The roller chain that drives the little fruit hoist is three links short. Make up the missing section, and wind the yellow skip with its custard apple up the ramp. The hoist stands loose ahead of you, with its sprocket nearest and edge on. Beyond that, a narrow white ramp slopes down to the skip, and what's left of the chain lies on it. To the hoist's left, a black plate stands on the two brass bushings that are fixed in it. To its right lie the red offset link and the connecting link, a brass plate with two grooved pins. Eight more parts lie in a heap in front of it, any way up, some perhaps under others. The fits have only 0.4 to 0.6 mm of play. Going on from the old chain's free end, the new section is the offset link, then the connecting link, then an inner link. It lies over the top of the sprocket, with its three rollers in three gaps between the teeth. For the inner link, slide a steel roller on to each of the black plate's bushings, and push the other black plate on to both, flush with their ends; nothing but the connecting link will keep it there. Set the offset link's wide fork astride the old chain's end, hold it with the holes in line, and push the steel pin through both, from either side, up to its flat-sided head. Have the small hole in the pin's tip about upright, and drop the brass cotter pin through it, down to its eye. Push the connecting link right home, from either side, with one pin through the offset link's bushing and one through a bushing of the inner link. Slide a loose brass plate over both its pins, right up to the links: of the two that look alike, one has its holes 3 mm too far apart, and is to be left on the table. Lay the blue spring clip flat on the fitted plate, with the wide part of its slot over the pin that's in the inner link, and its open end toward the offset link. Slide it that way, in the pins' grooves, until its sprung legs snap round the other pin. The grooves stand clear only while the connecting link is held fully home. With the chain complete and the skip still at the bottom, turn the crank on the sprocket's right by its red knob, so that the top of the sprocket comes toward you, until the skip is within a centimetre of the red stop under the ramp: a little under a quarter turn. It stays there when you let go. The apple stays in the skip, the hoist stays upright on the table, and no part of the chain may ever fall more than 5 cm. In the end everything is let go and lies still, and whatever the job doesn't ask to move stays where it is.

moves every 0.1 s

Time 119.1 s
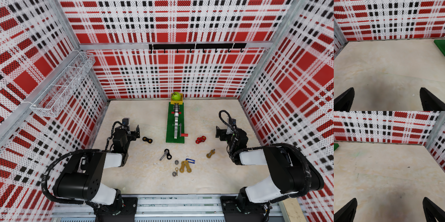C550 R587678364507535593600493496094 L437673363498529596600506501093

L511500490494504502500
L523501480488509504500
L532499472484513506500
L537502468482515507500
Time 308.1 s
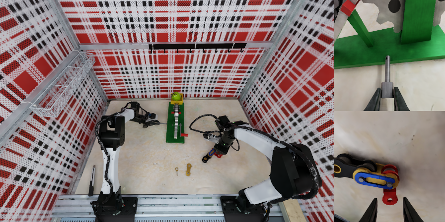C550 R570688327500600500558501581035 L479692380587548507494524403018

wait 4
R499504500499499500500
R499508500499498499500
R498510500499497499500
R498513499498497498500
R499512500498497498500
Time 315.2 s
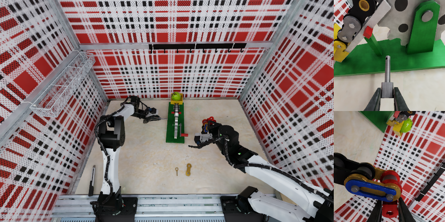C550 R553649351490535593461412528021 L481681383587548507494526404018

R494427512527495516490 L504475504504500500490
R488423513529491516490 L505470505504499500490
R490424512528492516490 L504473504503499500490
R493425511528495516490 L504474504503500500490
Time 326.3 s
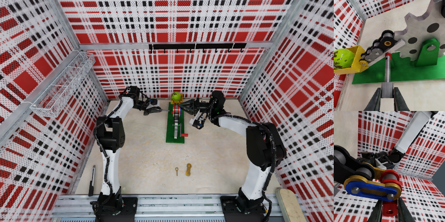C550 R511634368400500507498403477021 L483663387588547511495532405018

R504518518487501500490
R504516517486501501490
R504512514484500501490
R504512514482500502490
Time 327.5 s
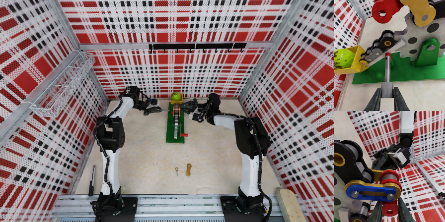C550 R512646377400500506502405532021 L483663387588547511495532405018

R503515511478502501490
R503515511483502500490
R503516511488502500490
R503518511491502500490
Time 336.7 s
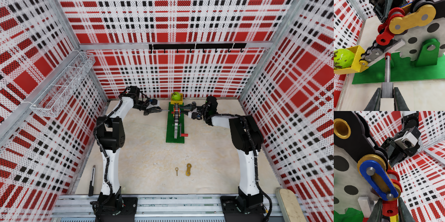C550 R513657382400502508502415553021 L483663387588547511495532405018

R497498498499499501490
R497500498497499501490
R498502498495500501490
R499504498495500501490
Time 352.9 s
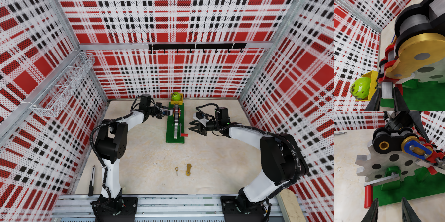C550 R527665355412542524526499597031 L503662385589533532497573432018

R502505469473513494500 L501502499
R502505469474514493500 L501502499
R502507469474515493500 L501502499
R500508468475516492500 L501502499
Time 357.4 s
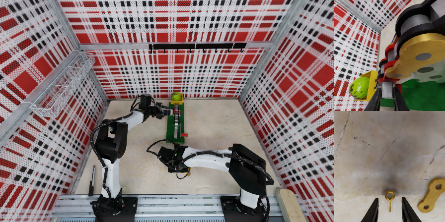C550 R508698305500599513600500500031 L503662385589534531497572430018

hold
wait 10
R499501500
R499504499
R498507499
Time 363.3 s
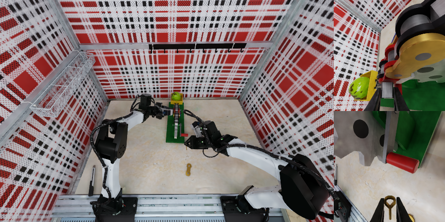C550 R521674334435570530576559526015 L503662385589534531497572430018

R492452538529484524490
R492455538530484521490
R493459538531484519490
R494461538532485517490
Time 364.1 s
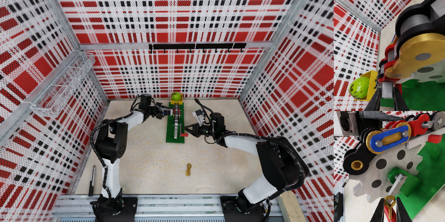C550 R521666356414535536550558564015 L503662385589534531497572430018

R495451542541489512490
R496452540541490511490
R497454538540490510490
R498456536540491510490
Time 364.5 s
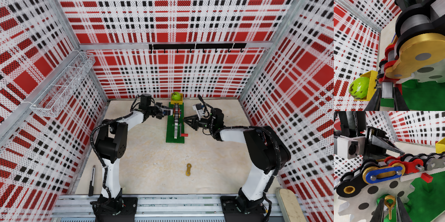C550 R519662367409519537541544579015 L503662385589534531497572430018

R499458534539491509490
R500460529537492508490
R501463522532493507490
R501465517528494506490
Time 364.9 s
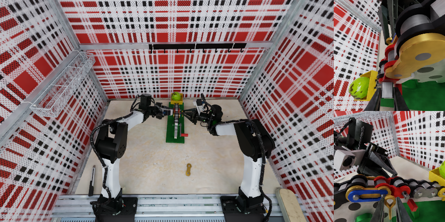C550 R518657378406501533532523592015 L503662385589534531497572430018

R500469514524495505490
R500473512521496504490
R501477511518497503490
R502479510516498503490
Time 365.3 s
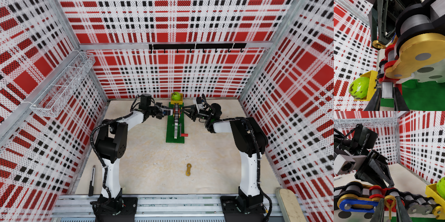C550 R517654382404494529528511595015 L503662385589534531497572430018

R503481509514499503490
R501483507512499502490
R499485505509500502490
R499486504508500502490
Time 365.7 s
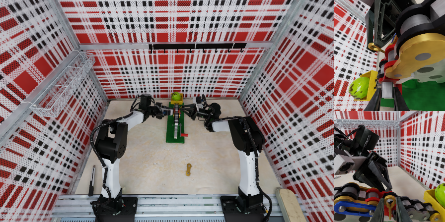C550 R516653383404491527526506596015 L503662385589534531497572430018

R501486504507500501490
R502486504506501501490
R502486503506501501490
R502486503506501501490
R502486503506501501490
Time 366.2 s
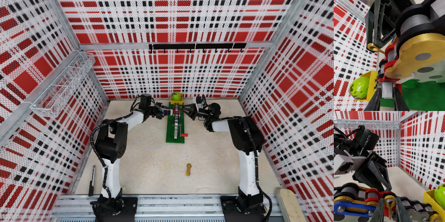C550 R516653383404491527526505596015 L503662385589534531497572430018

R502487503506501501490
R502489502505501501490
R502492501503500501490
R501495501
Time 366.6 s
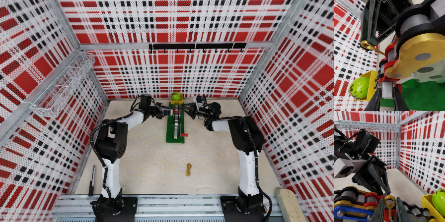C550 R516651384404489526527501596015 L503662385589534531497572430018

R501496500
hold
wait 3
R500502501
R500504502498500501490
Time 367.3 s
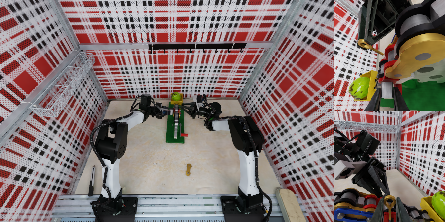C550 R516650384404488526527500596015 L503662385589534531497572430018

R499505504
R499507505498500502490
R499508505498500502490
R499510504497500501490
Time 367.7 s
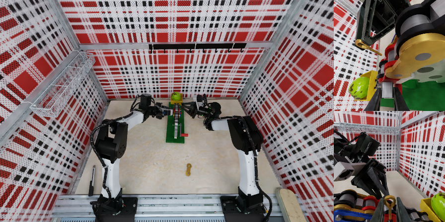C550 R516650385404486526526500597015 L503662385589534531497572430018

R500509503497500501490
R500506502
R500507503
R500508503
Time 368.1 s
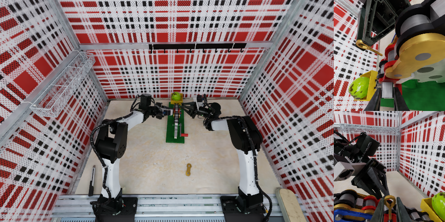C550 R516649385404486526526501597016 L503662385589534531497572430018

R500507503
R500505501
hold
hold
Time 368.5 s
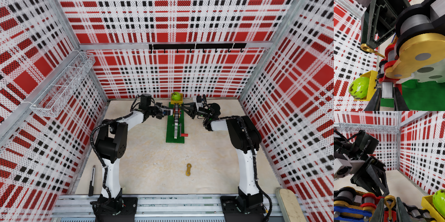C550 R516651385404486526526502597016 L503663385589534531497572430018

hold
R500501501
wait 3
R500501501
R500502500
R500502500
R500502500
hold
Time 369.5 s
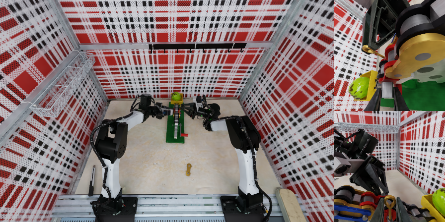C550 R516652385405486526526503596016 L503663385589534531497572430018

R500502500
R500502500
R500502500
R500502500
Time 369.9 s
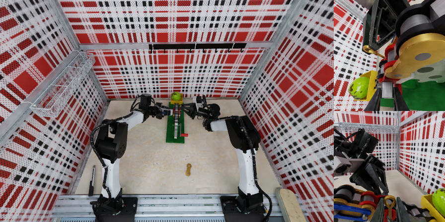C550 R516652385405486526526502596016 L503663385589534531497572430018

R499502500
R500502500
R499502500
R500502500
R500502500
R500502500
R500502500
R500502500
R499502500
R500502500
R500502500
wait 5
R498499499
R497496498
R497496498
R499497499
R501498500
R502500501
hold
hold
hold
hold
R500501499
hold
R500502499
R500503499
R500503500
R500504500
R500504500
R500504500
R500504500
R500504500
R500503500
R500503500
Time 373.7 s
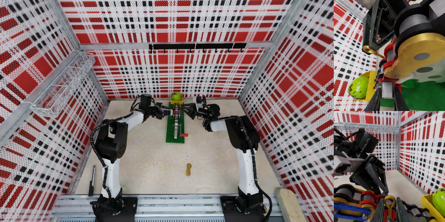C550 R516653385405486526526502597016 L503663385589535531497571430018

R500503500
R500503500
R500503500
R500503500
R500502500
R500502500
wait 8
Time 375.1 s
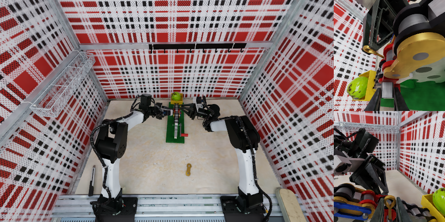C550 R516653385405486526526502597016 L503663385588535531497571430018

R499502498
R497502496
R497502497
R498502497
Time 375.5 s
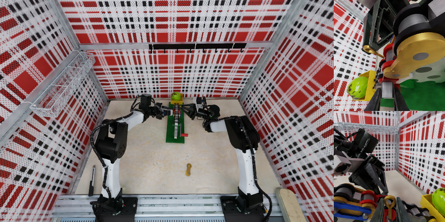C550 R516653385405485527527501596016 L503663385588535531497571430018

R500502499
R501502501
R501502501
R500502500
R499503500
R499504500
R499505500
R499506500
R499506500
R499506500
R499506500
R499506500
R499506500
R499506500
R499506500
R499506500
R499506500
R499506500
R499504499500499499490
R499503498500500500490
R499503498
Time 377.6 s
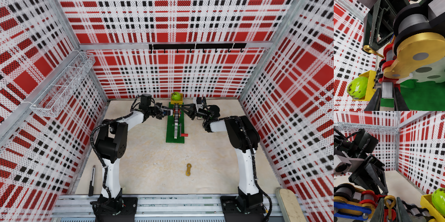C550 R516653385405484528528501596016 L503663385588535531497571430017

R500503498
R500503499
R500503500
R500503500
R500503500
R500504499
R500505499
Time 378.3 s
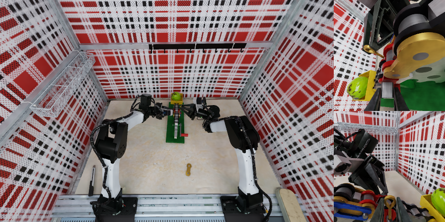C550 R516653385405484528528500596016 L503663385588535531497571430017

R500506500
R500507500
R500507500
R500507500
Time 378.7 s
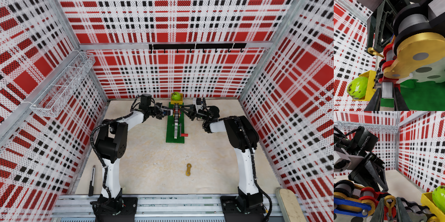C550 R516655385405485528528501596016 L503663385588535531497571430017

hold
R500485499505500501490
R500485499505500501490
R500485499505500501490
R500485499505500501490
R500486499505500501490
R500486499505500501490
R500486499504500501490
R500486499504500501490
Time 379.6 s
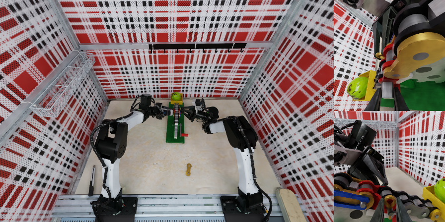C550 R516659385405487528528505596016 L503663385588535531497571430017

R500487499504500501490
R500490499503500501490
R500495500
R500498500
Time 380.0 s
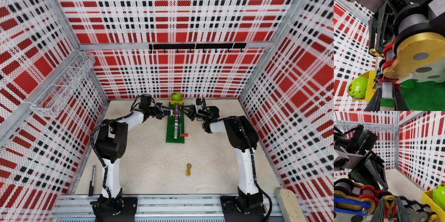C550 R516656385405485528528502596016 L503663385588535531497571430017

hold
hold
hold
hold
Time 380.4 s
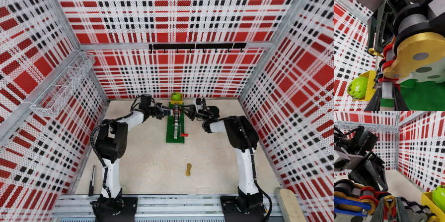C550 R516655385405485528528501596016 L503663385588535531497571430017

hold
R500503500
R500503500
R500504500
R500506500
R500507500
R500508500
R500510501
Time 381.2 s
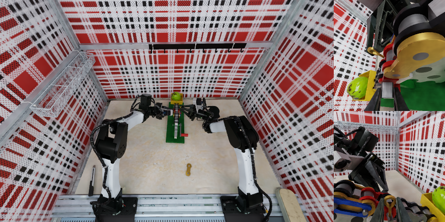C550 R516655385405484528528500596016 L503663385588535531497571430017

R500512501
R500512501
R500513501
R499514501
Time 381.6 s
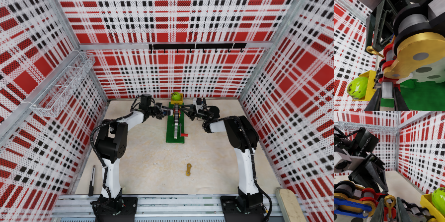C550 R516654385405484527528499596016 L503663385588535531497571430017

R500514501
R500514501
R500514501
R499513501
R500509501
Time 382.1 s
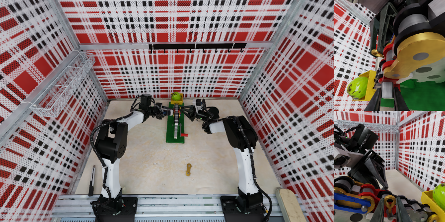C550 R516657385405484528528501596016 L503663385588535531497571430017

R500504500
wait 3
R500501500
R500502500
R500502500
R500502500
R500502500500500500514
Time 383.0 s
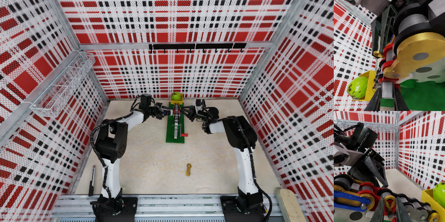C550 R516658385405485528528502596016 L503663385588535531497571430017

R500502500500500500510
R500502500500500500507
hold
hold
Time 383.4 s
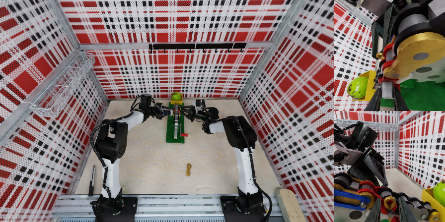C550 R516658385405485528528502596025 L503663385588535531497571430017

hold
hold
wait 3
R514499497500500498512 L501499500
R527497493500499497512 L501500499500500500490
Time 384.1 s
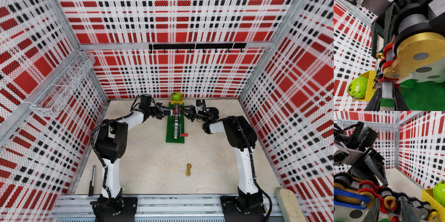C550 R516658385405485528528502596029 L503663385588535531497571430017

R533503481499497492495
R531504469499495487488
R518496466502493486493
R513496462503491484500
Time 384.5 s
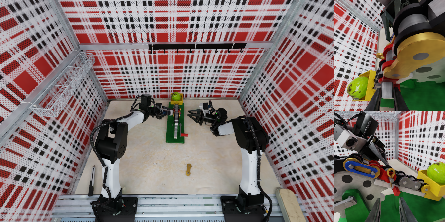C550 R528663380404495529528505596025 L503663385588535531497571430017

R512506460501491482500
R511514463498492484500
R511519460497492482500
R508524455496491481500
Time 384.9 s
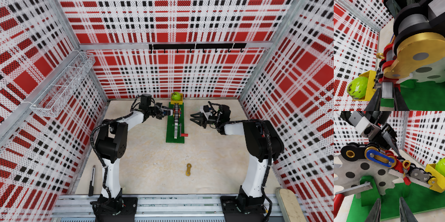C550 R531665371403513522522498598025 L503663385588535531497571430017

R505520457496492484500
R502520453495491483500 L501500499500500500519
R500523451495492481500 L501500499500500500519
R499518457495493483500 L500500500500500500515
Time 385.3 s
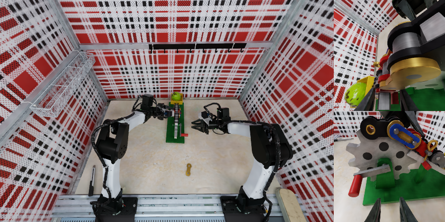C550 R533671362405528516516499599025 L506663383590534528495571430035

R496515454496492482511 L489502507500497501500
R493516450496491481511 L490502507500496501500
R494513457497492484507 L490502507500497501500
R497507467497494490500 L490502506500497501500
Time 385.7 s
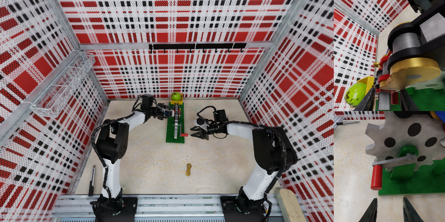C550 R531677351411545508509500600035 L506663383590534528495571430035

R501502479498497494500 L491502506500497501500
R501499485499498497500 L484502506500497501500
R500496486 L477502506
R499493487 L469501506
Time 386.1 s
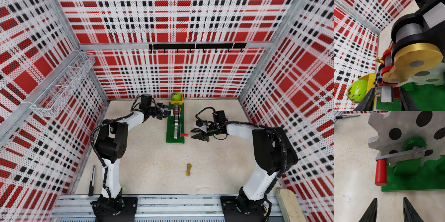C550 R531679350413549507509501600035 L504662384590534529496571430035

R499492487 L465502503498499501500
R498492490 L465500500492500502500
R498496493 L467498498488501502500
R498500495 L477495497489501502500
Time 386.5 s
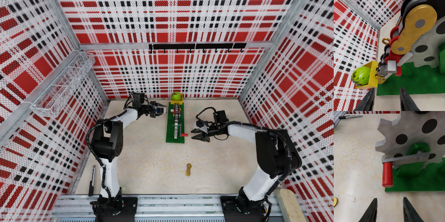C550 R531676347413549507507500600035 L493662387589535529497568427035

R499501497 L480499495486501502500
L482507492483501502500
L482508493482501502500
L484510493485501502500
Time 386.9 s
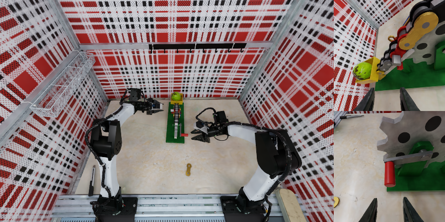C550 R531677346413549506507501600035 L488658388589539525497560420035

L486511492486501501500
L488511492487501501500
L488509493487501501500
L487506495488500501500
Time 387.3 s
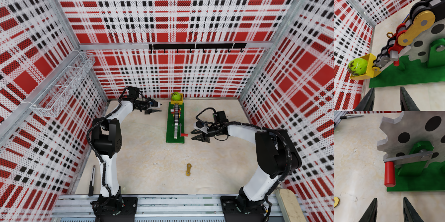C550 R531677346413549506507501600035 L485659387589541521496553415035

L487505494488500501500
L488506493489500501500
L491507493491501501500
L493508493493501501500
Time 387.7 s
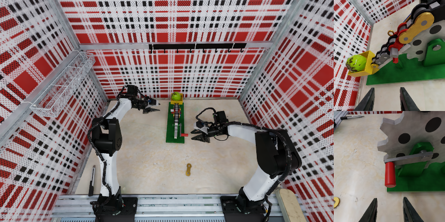C550 R531677346413549505507501600035 L483658388588543518496546411035

L495508493494501501500
L496507494495500500500
L496506495496500500500
L496506496
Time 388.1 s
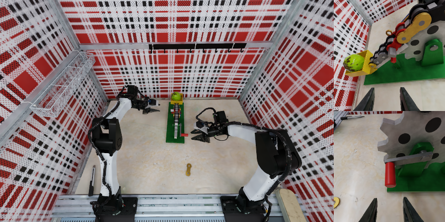C550 R531677346413549505507501600035 L482658387588544517495544410035

L496506496
L497505497
L499505498
L500504498
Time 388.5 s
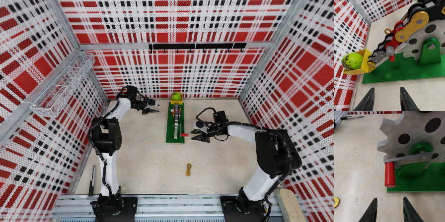C550 R531677346413549506507501600035 L481659386588544517496543410035

L500503499
L500503499
L500502499
hold
hold
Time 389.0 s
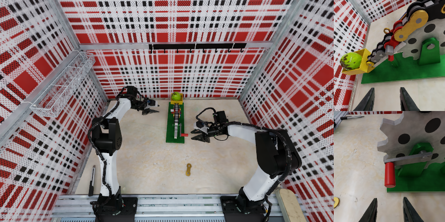C550 R531677346413549506507501600035 L481660386588544516495542409035

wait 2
R494500501
R488500501
R484500501499500500500
R483501503
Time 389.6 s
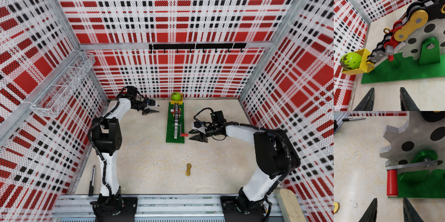C550 R528676346412548504505500600035 L481660386588544516495542409035

R490503504
R492504506
R493505506499502498500
R492506506499502498500
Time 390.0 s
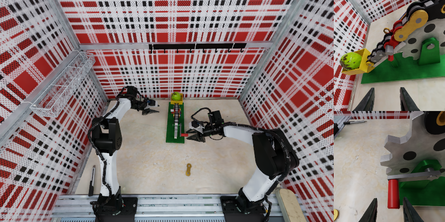C550 R523674345411546503504500600035 L481660386588544516495542409035

R495507506499502498500
R496509506498503498500
R496511506498503497500
R493510505498502497500
